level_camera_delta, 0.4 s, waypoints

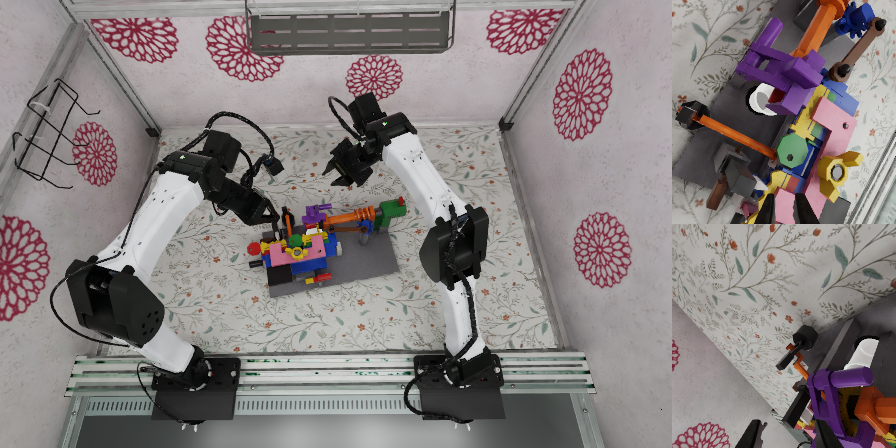R -22 713 476, -60 79 8, 63 53 -57, 26. L -155 707 365, 57 82 2, 60 -39 -69, 12. Camera 905, -1 90 44, 100 2 0

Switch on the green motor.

R555479497527477473507 L504485469480463516491
